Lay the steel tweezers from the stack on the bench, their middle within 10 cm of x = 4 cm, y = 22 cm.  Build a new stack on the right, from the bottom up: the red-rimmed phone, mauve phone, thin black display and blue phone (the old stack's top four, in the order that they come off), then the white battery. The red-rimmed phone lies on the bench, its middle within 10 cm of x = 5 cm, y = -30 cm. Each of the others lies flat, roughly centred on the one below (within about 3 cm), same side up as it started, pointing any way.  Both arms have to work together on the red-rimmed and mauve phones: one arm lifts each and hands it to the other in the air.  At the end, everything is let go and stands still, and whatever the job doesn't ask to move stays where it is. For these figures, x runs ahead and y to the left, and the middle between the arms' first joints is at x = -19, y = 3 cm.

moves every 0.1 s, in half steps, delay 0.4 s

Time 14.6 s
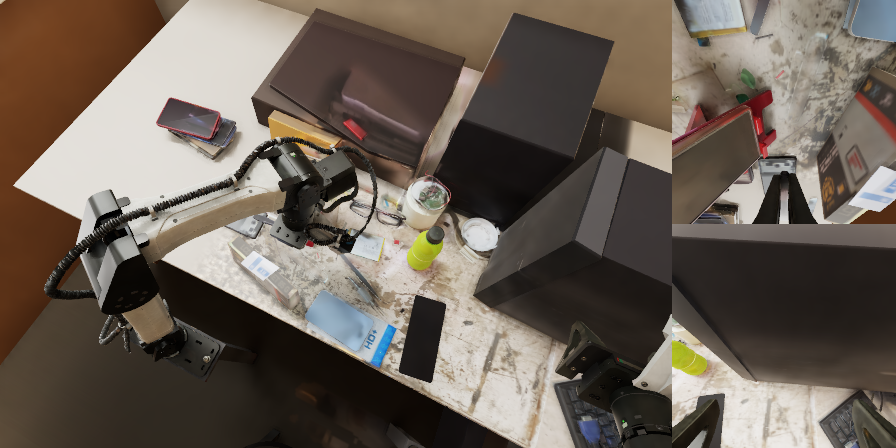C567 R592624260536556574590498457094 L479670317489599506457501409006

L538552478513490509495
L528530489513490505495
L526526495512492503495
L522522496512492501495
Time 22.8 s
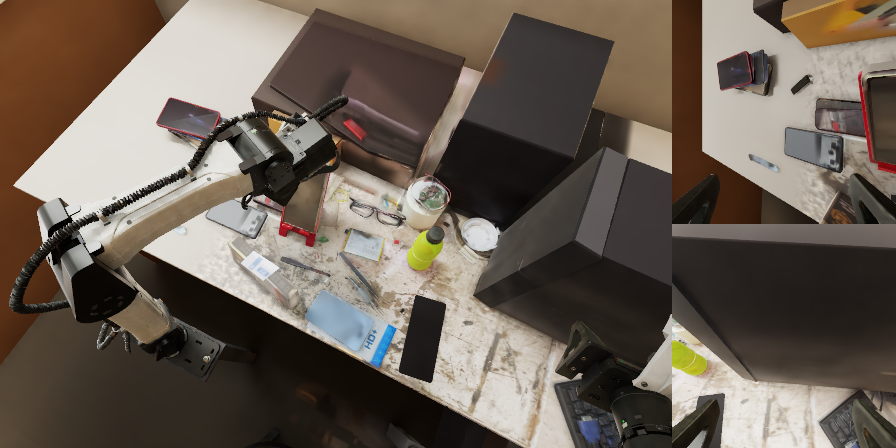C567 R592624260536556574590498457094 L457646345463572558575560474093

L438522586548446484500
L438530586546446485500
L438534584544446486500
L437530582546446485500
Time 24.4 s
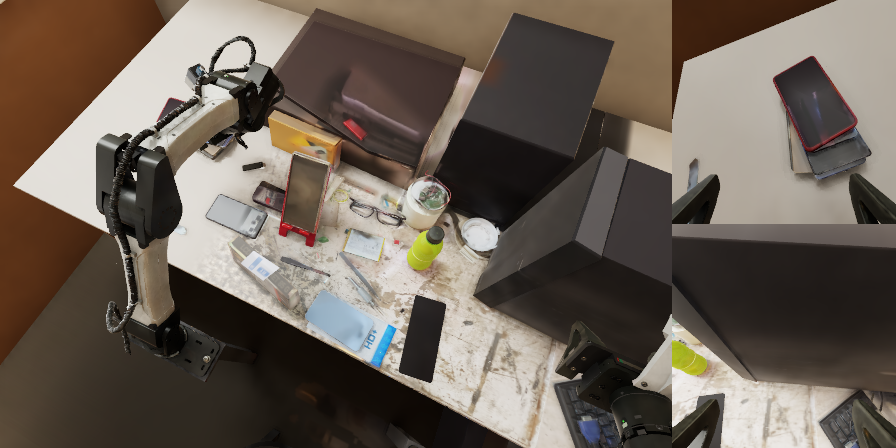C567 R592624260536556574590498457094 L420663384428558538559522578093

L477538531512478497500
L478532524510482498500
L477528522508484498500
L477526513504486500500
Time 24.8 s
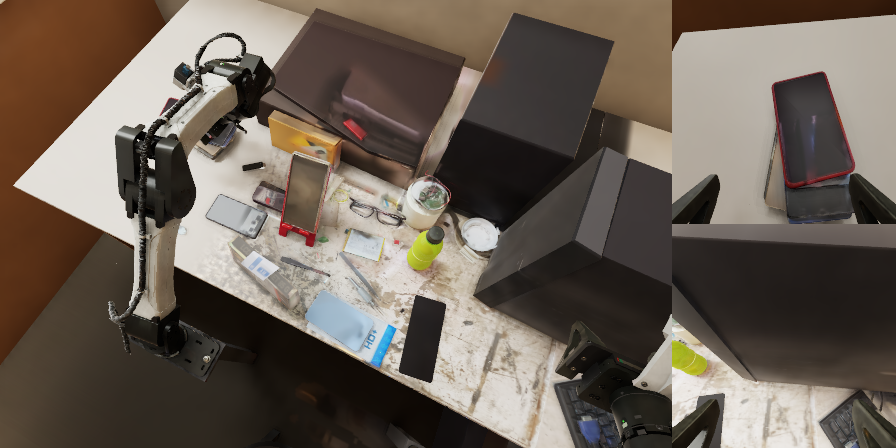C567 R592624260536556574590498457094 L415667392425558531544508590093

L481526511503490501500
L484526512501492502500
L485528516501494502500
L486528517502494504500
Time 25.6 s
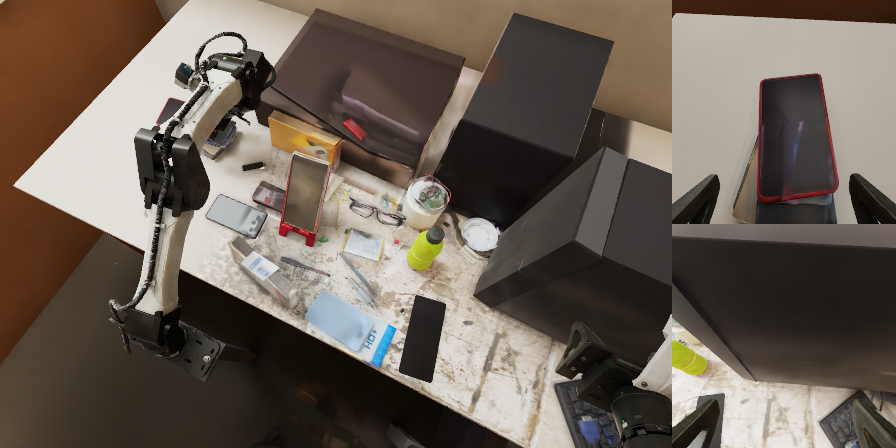C567 R592624260536556574590498457094 L414672399424559528535500594093

L482516504502494504500
L482518504502494504500
L482518504502494504500
L484516503
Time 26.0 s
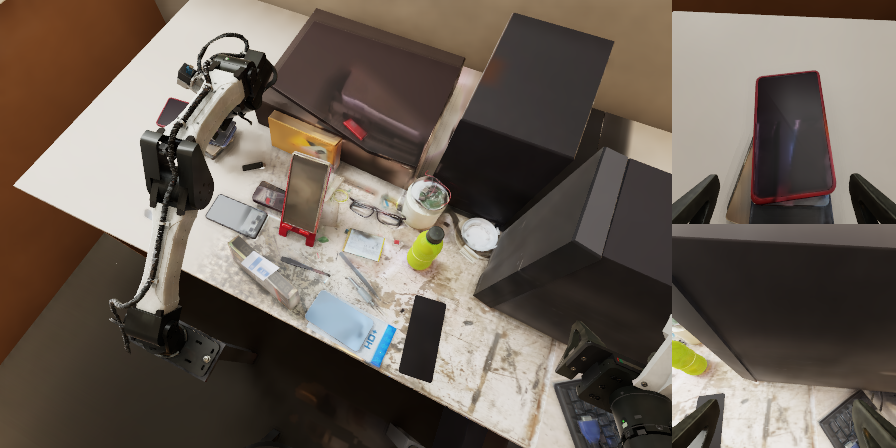C567 R592624260536556574590498457094 L414674400424559527535501594093

L489508505
L495498504
L500492504
L499492503
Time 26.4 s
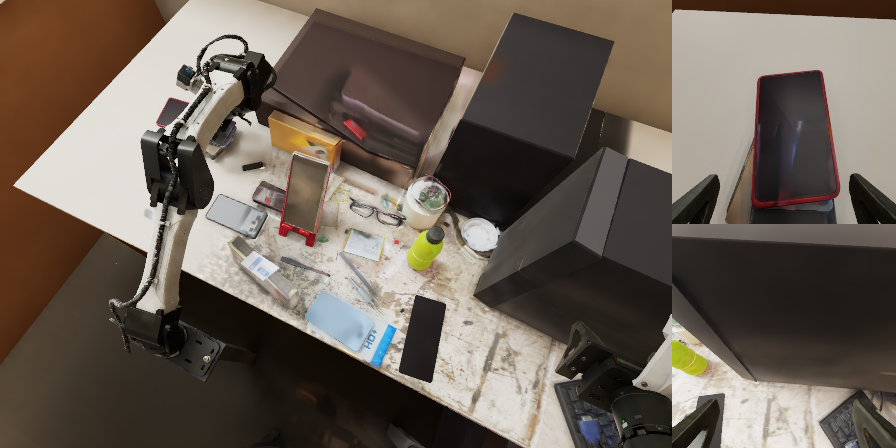C567 R592624260536556574590498457094 L413675400424559526533502594093

L499494503
L501494502
L501496502
L503496501
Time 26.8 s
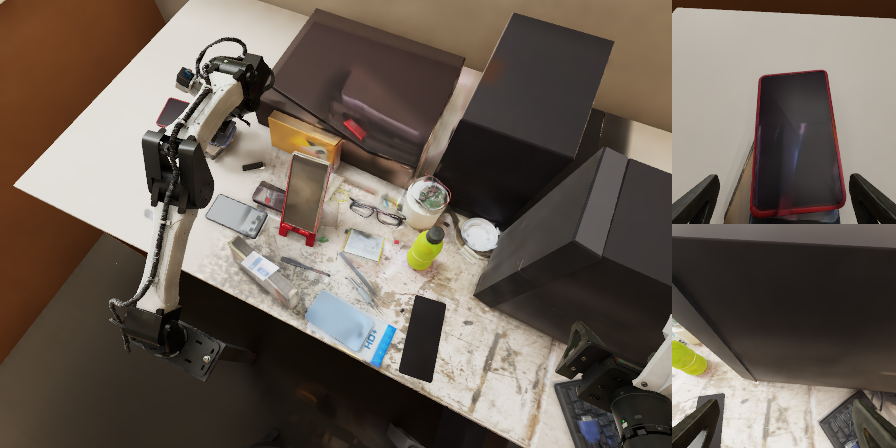C567 R592624260536556574590498457094 L412677400423559525532502595093

L503498501
hold
hold
hold
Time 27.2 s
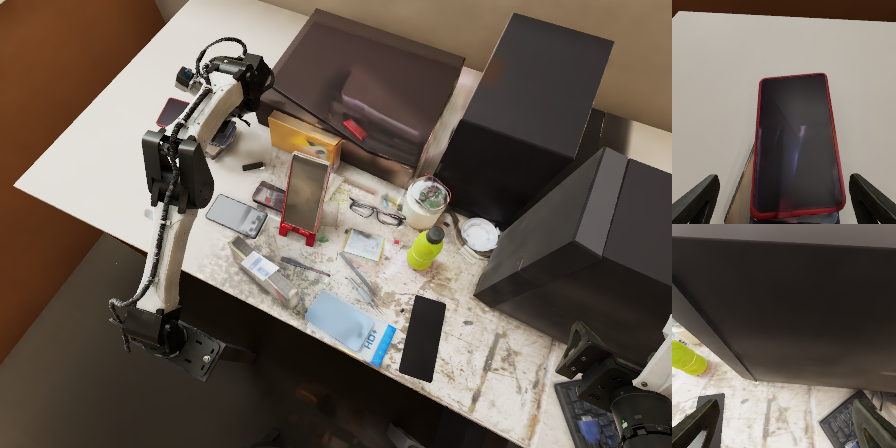C567 R592624260536556574590498457094 L412676400422558525532502595093

hold
L505508511
L508518518
L508528518
L503542505494500501500
L499546494490500502500
L499542494492500502500
L502542495494500501500
L502538499
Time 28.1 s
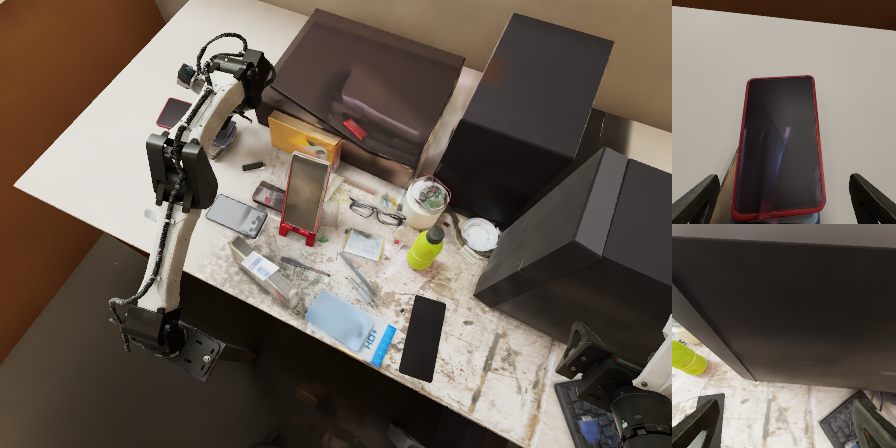C567 R592624260536556574590498457094 L413676404423557528532496595093

L503534501
L501534502
L502532499
L502526499
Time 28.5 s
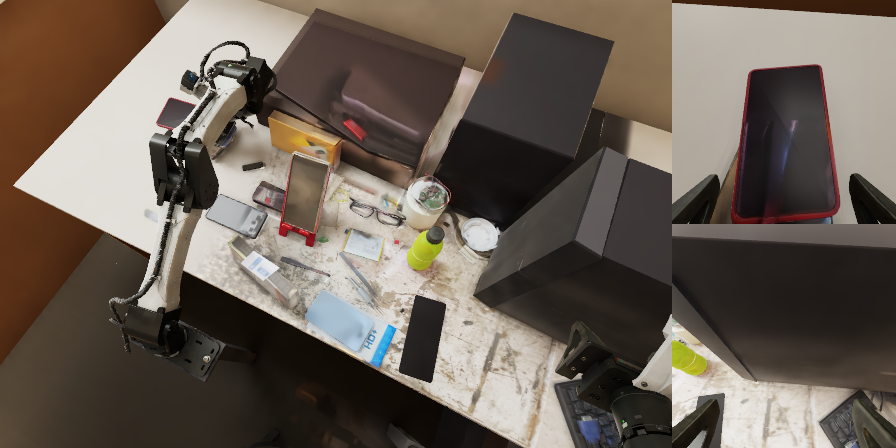C567 R592624260536556574590498457094 L412681403422558526532500595093

L502520499
L502516499
L502512499
L502512499
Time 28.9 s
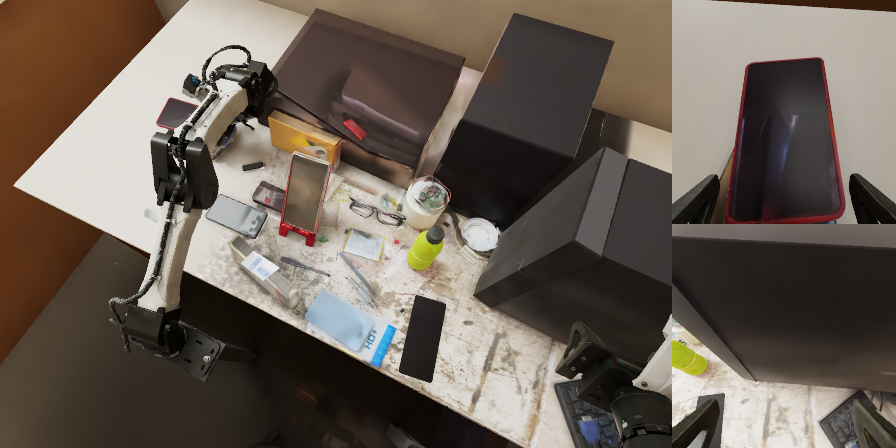C567 R592624260536556574590498457094 L412683403422558526532500595093

L501512497
L499510498
L499510498
L500506500
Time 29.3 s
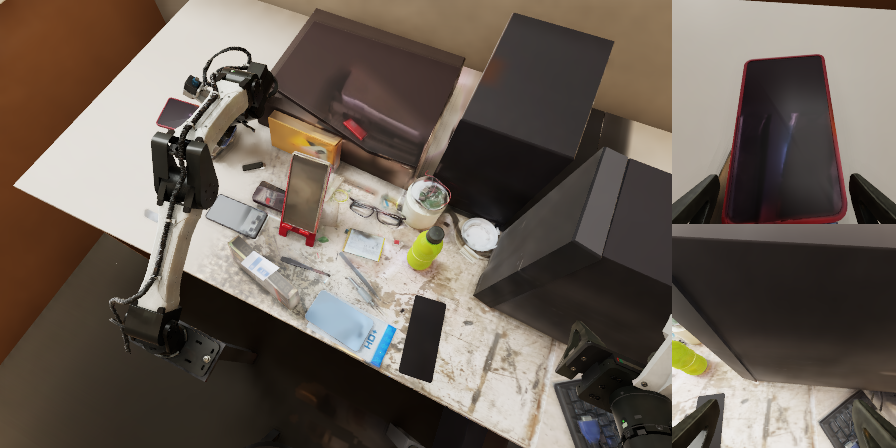C567 R592624260536556574590498457094 L412684403422558526532500595093

L503504501
L502504499
L502504499
hold
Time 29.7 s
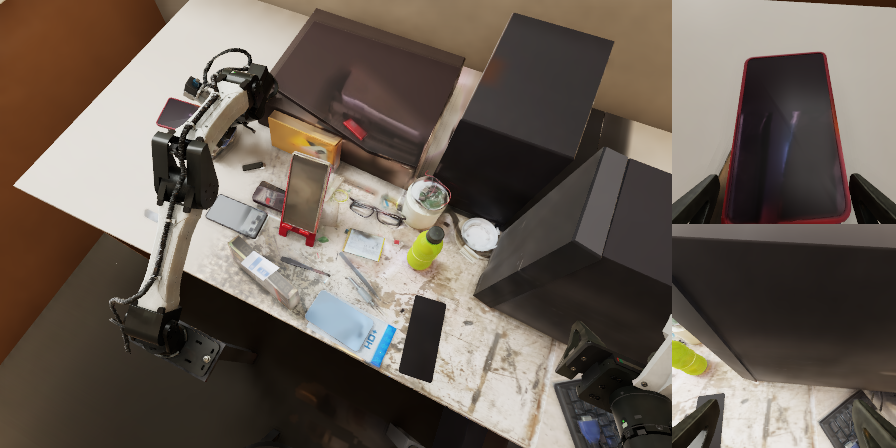C567 R592624260536556574590498457094 L412685403422558526532501595093

hold
hold
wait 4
L500500500
L500502500
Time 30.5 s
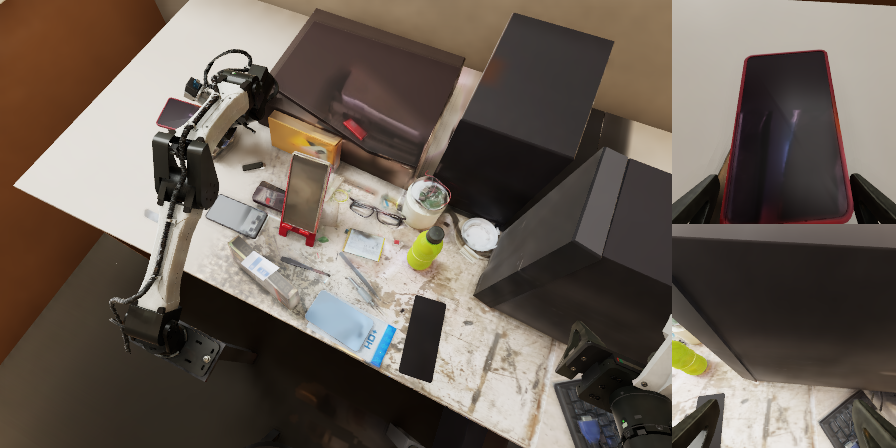C567 R592624260536556574590498457094 L412686403422558525532501595093

L500502500500500500460
L500502500500500500460
L500502500500500500460
L500502500499500498460
L500502500499500498460
R479502503496502511500 L502476486498506501490
R461504507494506520500 L504450470498512501490
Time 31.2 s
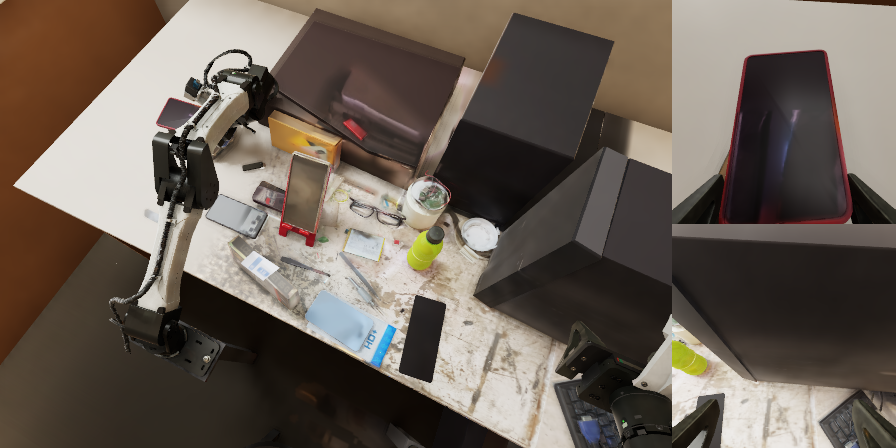C567 R592624260536556574590498457094 L412686403422558525531501595086

R451504507490508527500 L504434461498514501490
R454502501489512529500 L512424450499528503490
R461504496489518529500 L527416448504542505490
R460508494487518530500 L537408441507552506490
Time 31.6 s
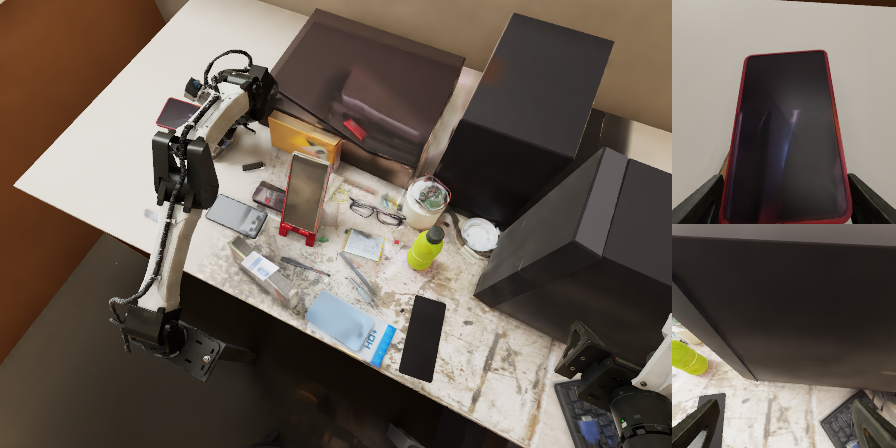C567 R590624261535557574591500458094 L412686402422557526532501595086

R455510494486518531500 L544398453515558504490
R457510493486520531500 L544396466520558504490
R459510493486520531500 L539396466522558505490
R459510493485520529500 L539398466522558505490
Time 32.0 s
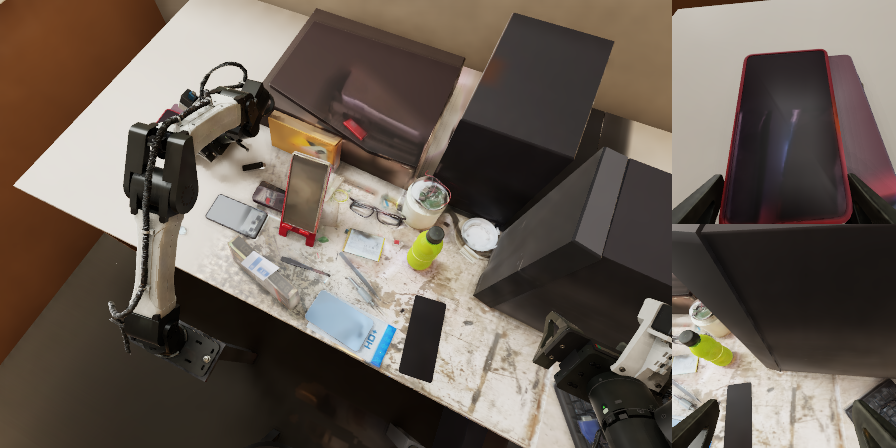C567 R582624264527564572590509458094 L411684388423558528542512590086

R460510494485520529500 L541402461520560506490
R458510495485518529500 L545404459522560505490
R459512493485518529500 L546406457522560505490
R459514493485518529500 L547410454522560505490
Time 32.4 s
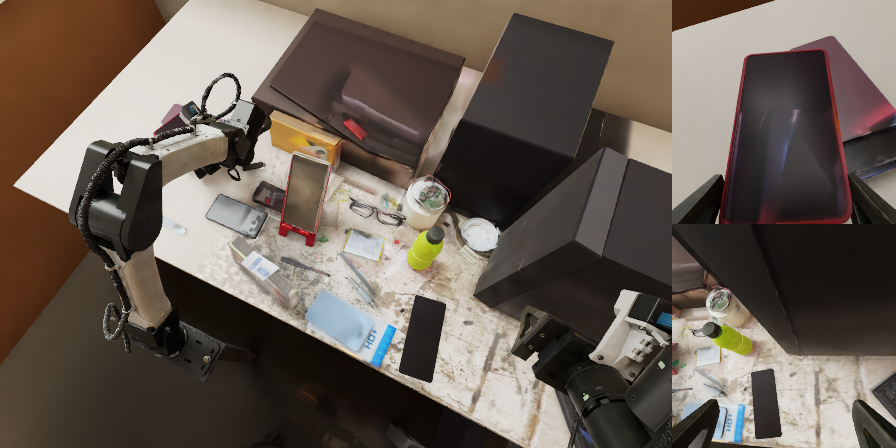C567 R573625265520571568587520454094 L415678375433558546565515575086

R457514493487518528500 L546412452522560505490
R458514495485518529500 L548414451521560503490
R458514495484518527500 L549418449521560503490
R459514497484518527500 L551422448522560501490
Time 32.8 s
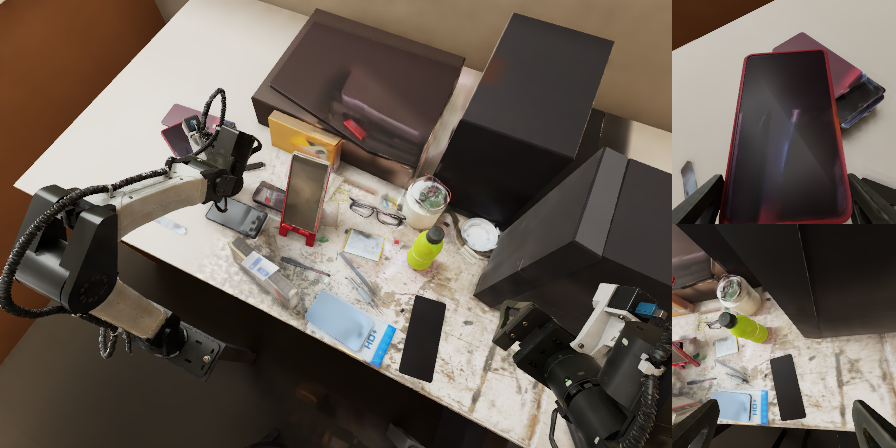C567 R566626266513576563582528450094 L419673365445557561581518556086

R456516496485516529500 L553426443521560502490
R456518496485516529500 L554430440520560500490
R452516496486514531500 L555434437518562501490
R448518498486512531500 L551448430513562505490
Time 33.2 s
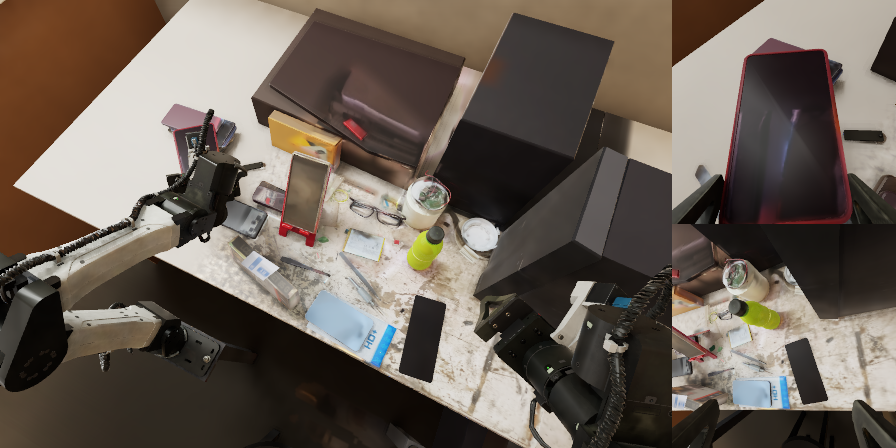C567 R558628267504581558574536443094 L424666351465555576594521528086

R446518498487510533500 L551458424510562507490
R446522498485510534500 L553466420510562507490
R446524498485510534500 L555468419510560507490
R447530500484510532500 L554472418510560507490
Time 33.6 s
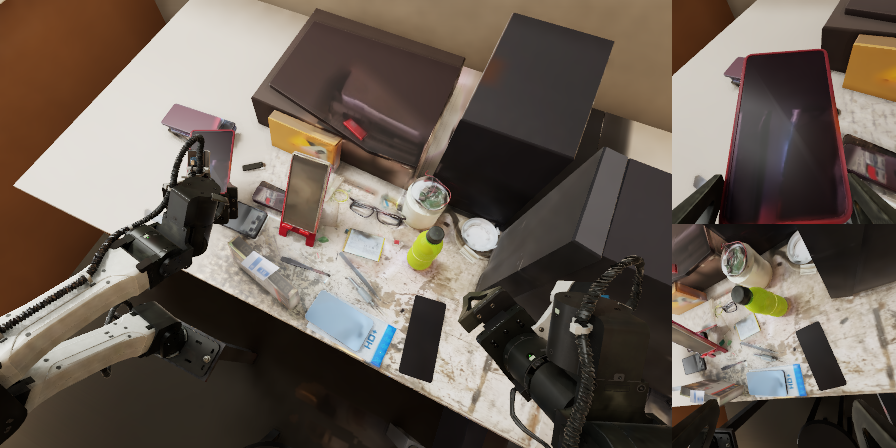C567 R552631268497584554566542437094 L431659341488551585598520502086

R445534501482510533500 L553472418510560507490
R446536503484510532500 L551476419509558505490
R446534507485508534500 L551476419509558505490
R444532508487508533500 L555478419509556505490
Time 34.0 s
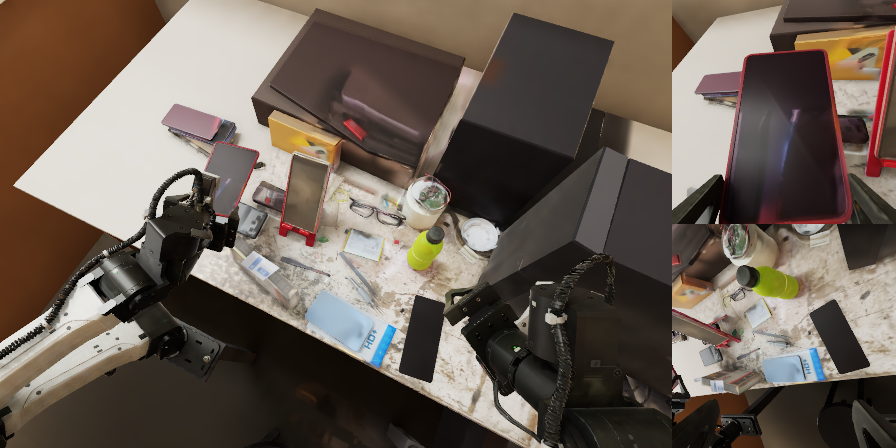C567 R545632269488585550557548433094 L438656328512550586593524473086

R445530510487508533500 L559474422510554502490
R443528511487508533500 L559470427511550499490
R443528511488508532500 L556462435513544494490
R441524512489508529500 L559456442513538490490
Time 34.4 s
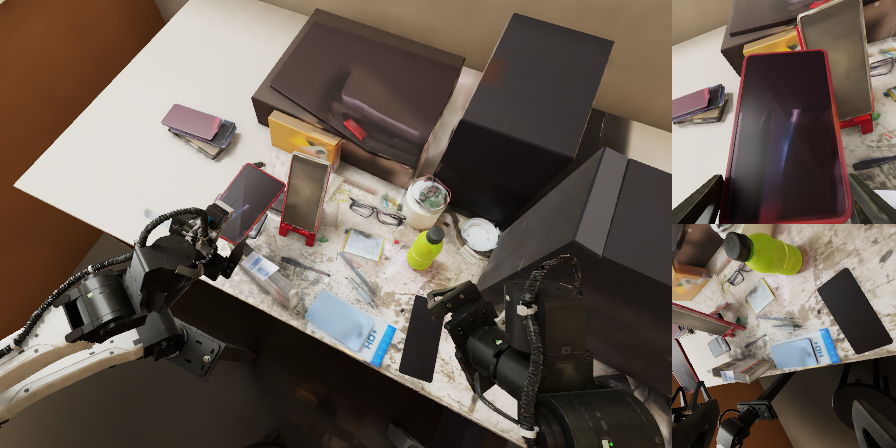C567 R539636269479586546549550428094 L445655317531551580582528450086

R441522510489506525500 L563456446510536489490
R440518513490506520500 L571458449510532489490
R442516513491506518500 L577458453508530485490
R445516514492506515500 L586452453507528481490
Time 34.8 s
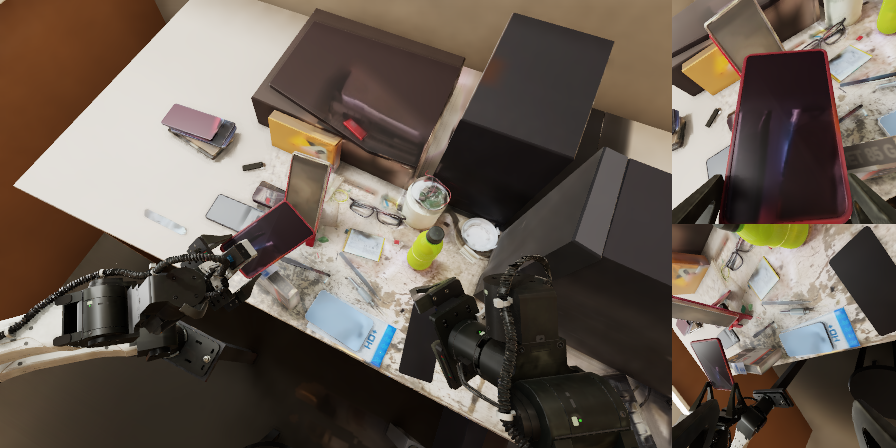C567 R532640270469585543539553424094 L454659303550556566559533427086

R447516514493504510500 L597440457505522473490
R448518515494504507500 L610430456505518467490
R450520516495504504500 L615424458503514463490
R460524519496506502500 L617420461503506459490
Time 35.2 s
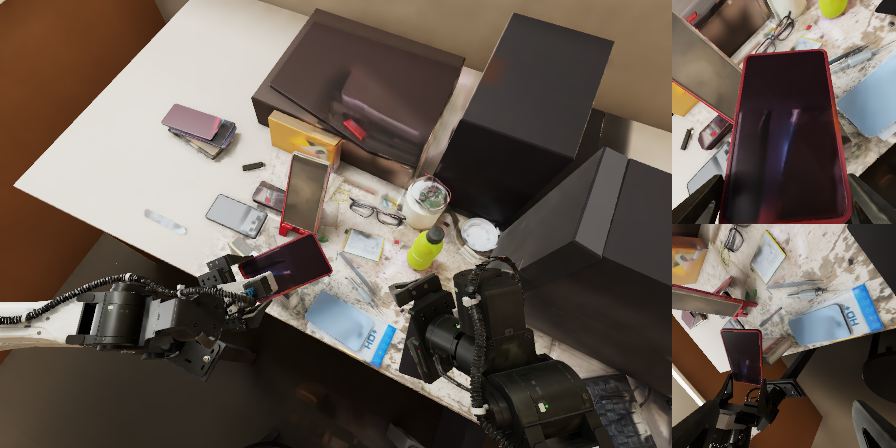C567 R523641272462583541533554422094 L462663293556562554538539416086

R471526518497508499500 L610418467500500458490
R481526516497508497500 L602414473500496456490
R486528513497506497500 L591416478497494455490
R492524510497506497500 L575420485498494457490
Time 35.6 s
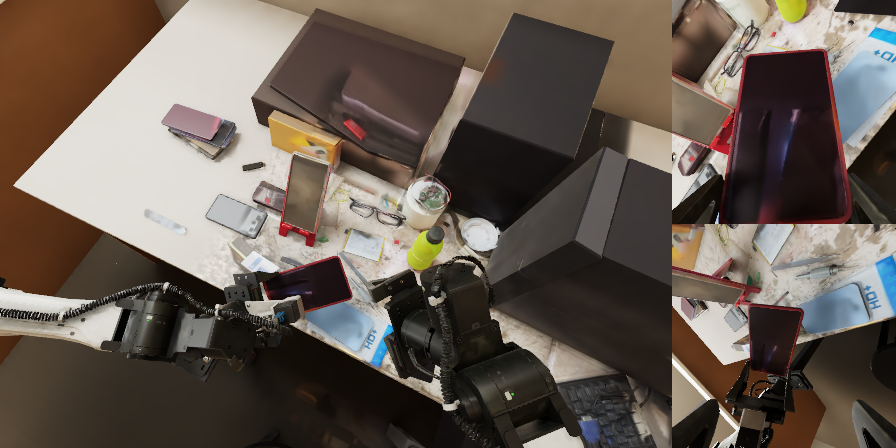C567 R514642273457581539531554422094 L472667285558566548524542413086

R492532510497504497500 L565424488497494460490
R492534510496504495500 L559424488498494461490
R491538509496504495500 L555424490498494461490
R493536508496504495500 L547426492497496464490
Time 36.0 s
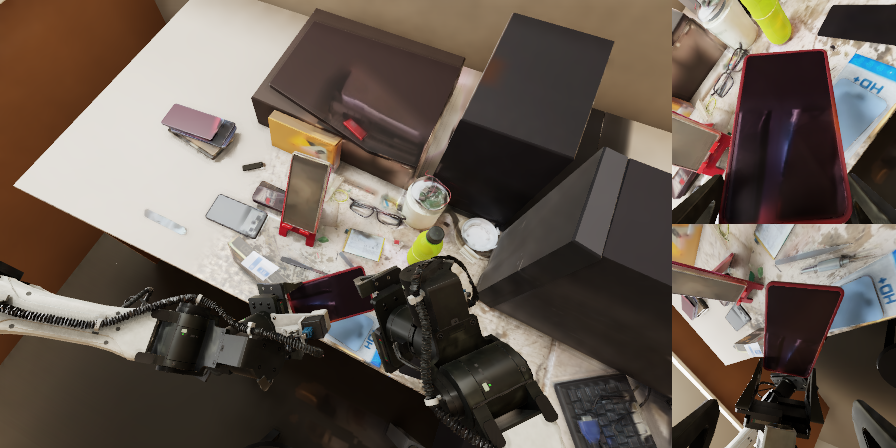C567 R510644276457581540529555422094 L484666280560565547521544413086

R494534507 L540428495497496464490
R495532509 L538428496497496464490
R493534510 L536430497497496466490
R494532507 L536430497497496466490
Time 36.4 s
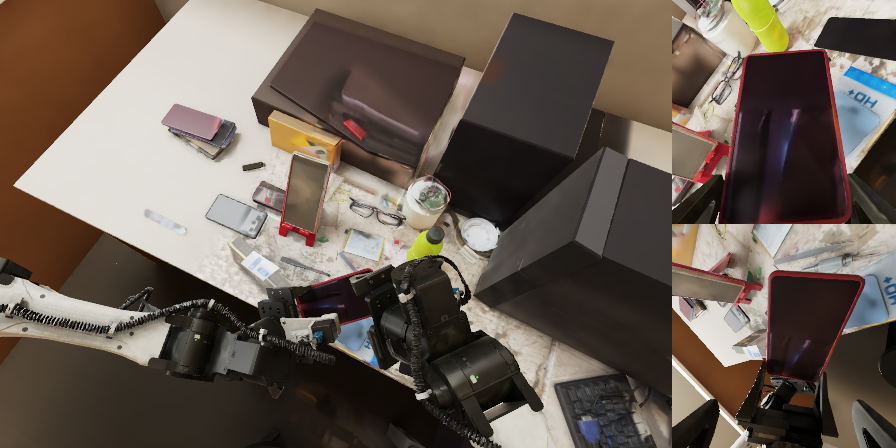C567 R508647277457581540529554421094 L488666279561564548523544413086

R498526505 L536430497497496466490
R499522503 L533436496496496469490
R501520502 L524450495497496475490
R501520502 L514466498496498482490
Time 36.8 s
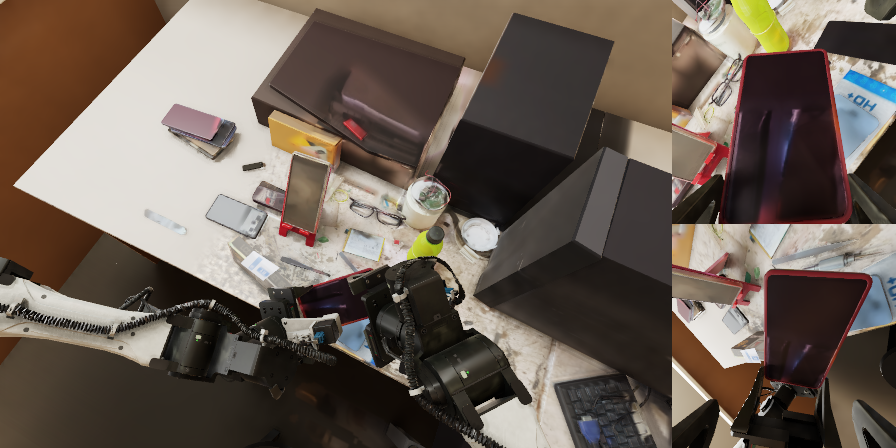C567 R507649277457581540529554421094 L489665279561563548523543413086

R502520499 L506478499497500488490
R502520499496502495500 L503490501499500494490
R502518499
R502510499 L498506501
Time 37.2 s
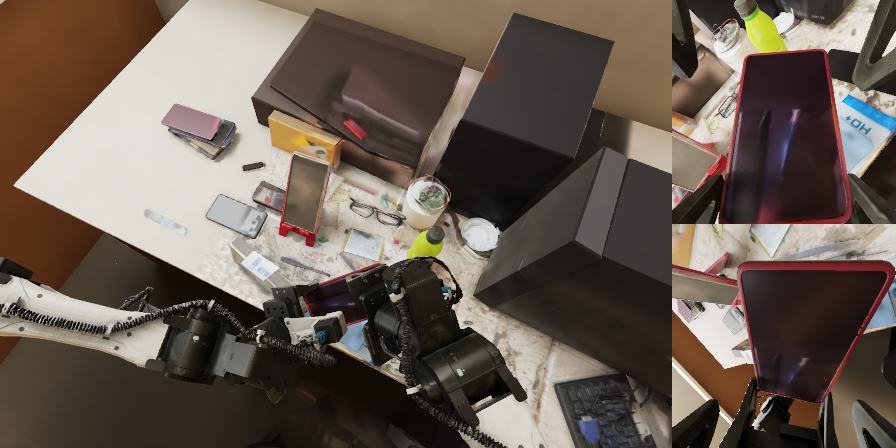C567 R506650278457581540529555421094 L492659278566557549529540413086

R500504500 L498508501
L498508501
L498508501
L498508501
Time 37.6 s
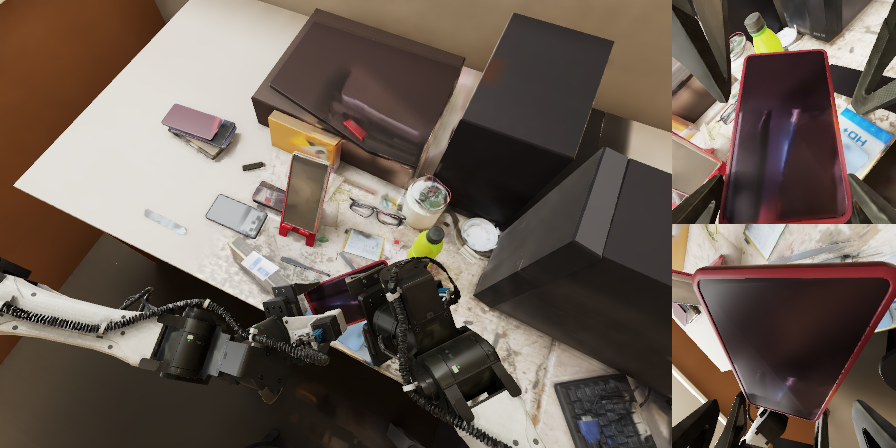C567 R507652278458582539529553420094 L493656278569553548532538413086

L498508501
L498508501
L498508501
L498508501
R497502499503500501500 L497508499
R493504499505500502500 L497508499
R489510501 L497508499
R489508505505502502500 L498508501
R490502511506502504500 L498508501
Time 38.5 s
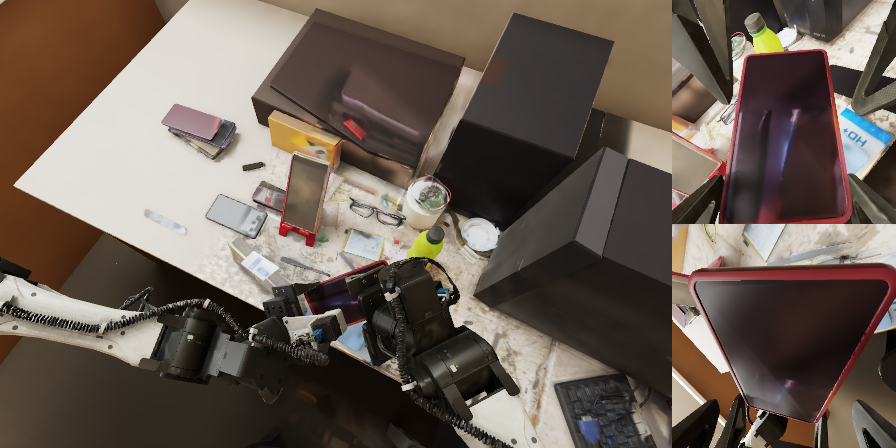C567 R507652278459582539529553420094 L493656278569553548532538413086

R490500516505502502500 L498506501
R491498519 L497506499
R492496521 L497504499
R492492521 L498504501
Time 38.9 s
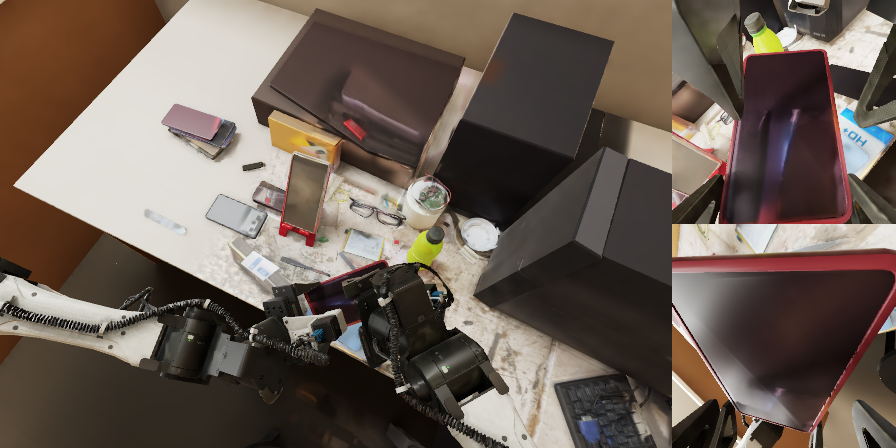C567 R505655277459582539530552420094 L493656278569553548532538413086

R492484521501500502500 L498504501
R492482521496500500500 L498504501
R491484519488500497500
R495490509480500494500
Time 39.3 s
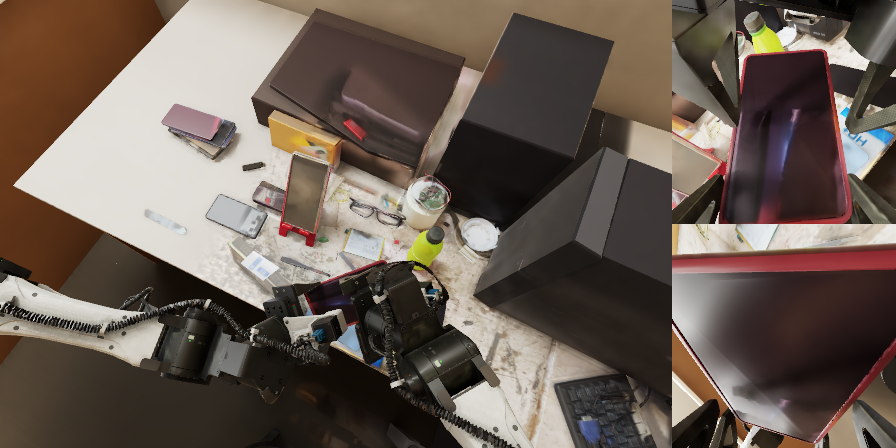C567 R504657279459582539529553420094 L493656278569554548532538413086

R500496500474500492500
R502492495480500494500
R503490492483500497500
R502488490488500499500
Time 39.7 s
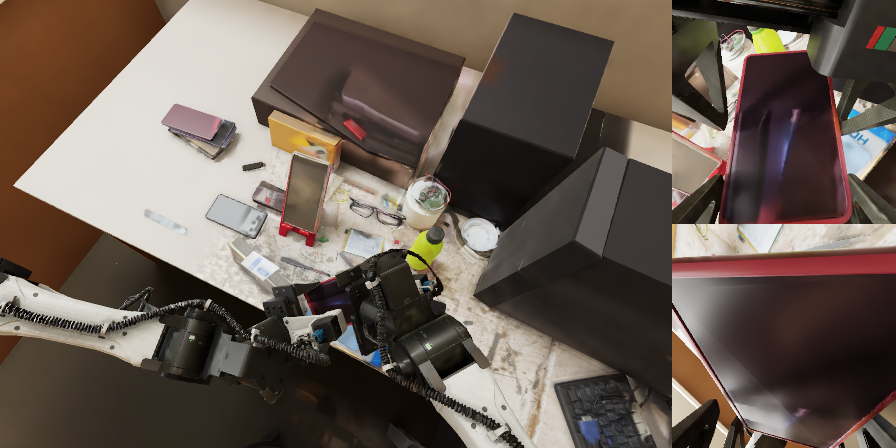C567 R503658282460584536530549418094 L493657278569554549532539413086

R503488492491500500500
R503488492492500502500
R503488492494500501500
R501488493
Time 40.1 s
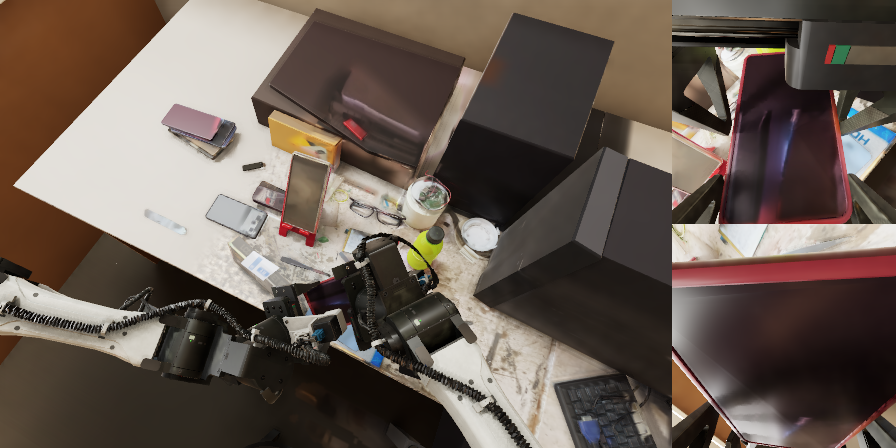C567 R502659282464589529532541414094 L493657278569554549532539413086

R500490496
R499492498
R499496498
R497498499
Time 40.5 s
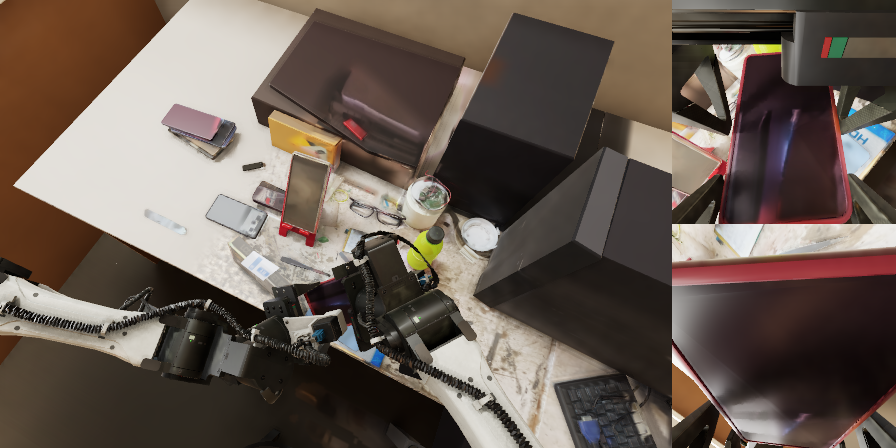C567 R503658282465590527532539414094 L493657278569554549531538413086

hold
R498498501501500502460
R498498501501500502460
R497498503501500502460
